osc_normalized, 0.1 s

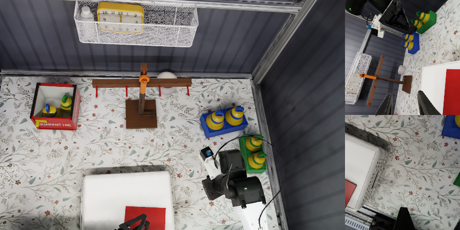R 222 -255 220, 30 15 -94, 42 -91 -1, 0. L 102 -38 239, 73 -66 -16, -37 -20 -91, 37. Camera 2 -2 1205, 42 -13 -90, -6 -99 12

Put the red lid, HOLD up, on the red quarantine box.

[0.000, 0.000, 0.000, 0.000, 0.000, 0.000, 1.00, -0.053, 0.014, -0.030, 0.023, -0.034, -0.027, 0.18]
